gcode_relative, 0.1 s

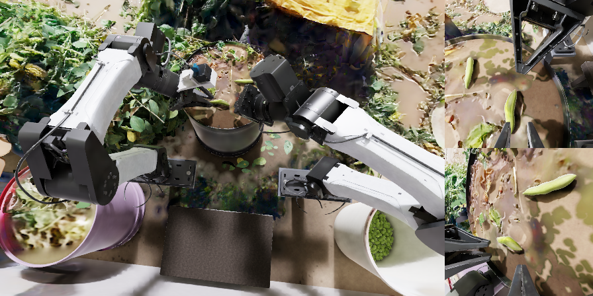R 165 10 356, 32 58 -75, -5 -77 -63, 1. L 174 88 351, -4 -78 -62, -100 4 2, 20. Camera -83 -1 923, 23 7 -97, 9 -99 -5

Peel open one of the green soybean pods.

T1 G91 G1 X-0.7 Y-0.4 Z0.2 A0.0 B0.0 C0.0 S1.0
T2 G91 G1 X0.7 Y-0.2 Z-1.8 A-0.2 B-0.3 C0.0 S19.2
